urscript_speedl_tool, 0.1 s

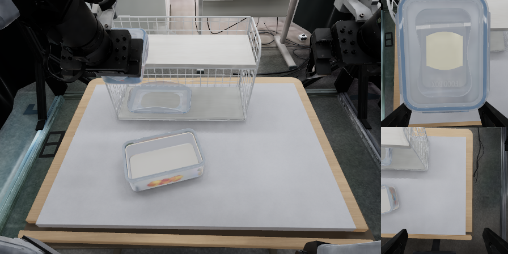R 248 251 343, 0 89 46, 100 -1 2, 95. L -145 275 381, 3 85 52, 100 -1 -5, 84. Camera 556, -1 75 66, 100 1 0

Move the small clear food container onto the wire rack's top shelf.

speedl(in_tool([0.000, 0.000, 0.000, 0.00, 0.00, 0.00]), a=5) # right
rq_move(0) # right
speedl(in_tool([0.025, -0.003, 0.016, 0.00, 0.00, 0.00]), a=5) # left
rq_move(38) # left
